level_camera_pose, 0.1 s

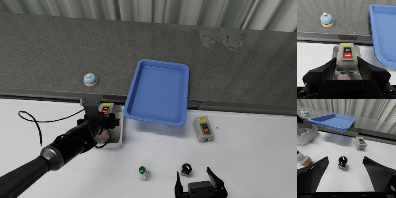R 146 583 119, -5 43 90, 99 -9 10, 90. L -174 576 326, -1 70 72, 100 1 1, 58. Camera 689, 0 82 58, 100 0 0
R537646280495543590599491510090 L457644332499570572600501501058

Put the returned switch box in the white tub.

L457649331499571570600501500054
